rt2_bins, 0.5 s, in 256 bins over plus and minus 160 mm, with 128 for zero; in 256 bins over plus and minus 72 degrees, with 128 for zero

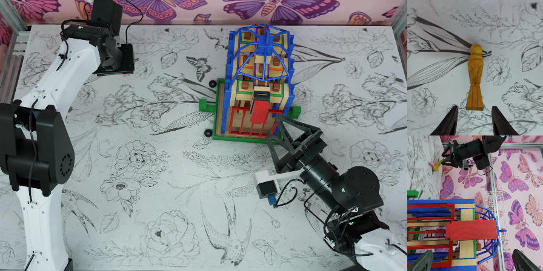R 293 -141 224, 77 64 4, -2 -3 100, 91. L 541 222 91, 40 3 -91, 9 -100 1, 42. Camera 3 2 866, 40 0 -92, 0 -100 0

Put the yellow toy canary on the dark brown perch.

0 128 128 128 128 128 128 0 132 128 120 127 128 128 140
